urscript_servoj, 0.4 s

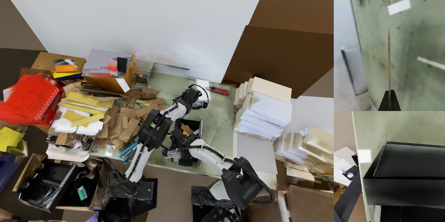R joints 43 82 46 -55 1 -45, 157 -55 44, -1 -2 -100, 100 -4 -1, 17. L joints -31 130 93 -9 -19 73, 528 -56 54, 73 -7 -69, -68 9 -73, 1. Camera -90 30 979, 49 3 -87, 8 -100 1
servoj([0.7494, 1.4351, 0.8037, -0.9569, 0.0104, -0.7781]) # right
rq_move(209) # right
servoj([-0.5480, 2.2731, 1.6279, -0.1598, -0.3239, 1.2758]) # left
rq_move(252) # left

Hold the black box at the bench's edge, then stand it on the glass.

servoj([0.7454, 1.4356, 0.7821, -0.9275, -0.0033, -0.7920]) # right
rq_move(255) # right
servoj([-0.5495, 2.3173, 1.6010, -0.0774, -0.3284, 1.2644]) # left
rq_move(255) # left
